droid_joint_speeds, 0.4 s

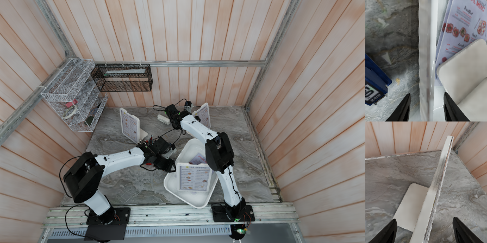R joints 35 125 112 -55 52 43, 475 -132 171, 63 -51 -58, -43 -85 29, 74. L joints -46 97 59 -30 20 -24, 213 1 62, -1 -48 -88, -45 -78 43, 44. Camera -119 -61 883, 63 0 -77, -2 -100 -1

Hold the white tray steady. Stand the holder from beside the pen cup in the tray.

[0.00, 0.00, 0.00, 0.00, 0.00, 0.00, 0.21, -0.01, 0.00, 0.00, 0.01, -0.01, -0.01, 0.52]
